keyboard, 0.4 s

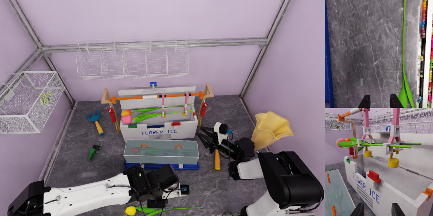R 166 622 415, -81 -9 58, 58 0 81, 35. L -3 712 183, 28 95 14, 2 15 -99, 26. Camera 809, -1 74 67, 100 1 0

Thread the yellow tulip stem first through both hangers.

L> a2 f5 s14 k3 q1 j1
